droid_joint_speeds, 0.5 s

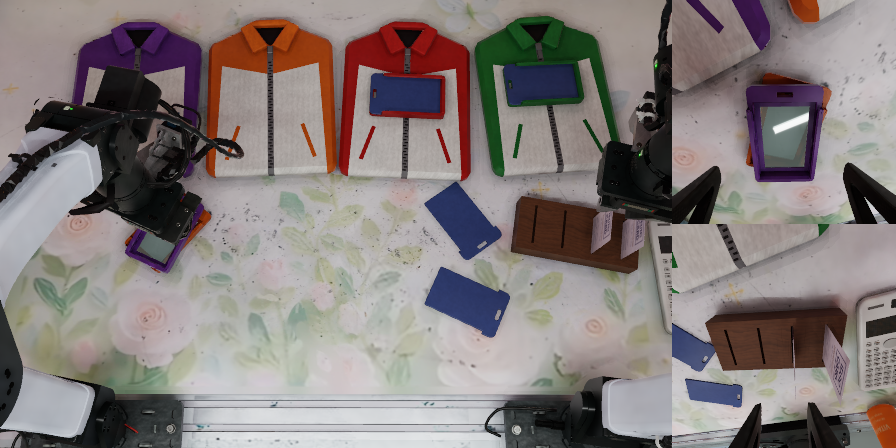R joints -8 91 72 -74 -1 8, 261 -336 126, -5 2 -100, -26 -96 0, 33. L joints -11 94 61 -58 1 13, 269 249 70, 0 0 -100, -41 -91 0, 89. Camera 1 -2 872, 30 1 -95, 0 -100 -1

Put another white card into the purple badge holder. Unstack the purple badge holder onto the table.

[-0.02, -0.03, -0.05, 0.03, 0.01, -0.09, 0.65, 0.00, 0.00, 0.00, 0.00, 0.00, 0.00, 0.02]
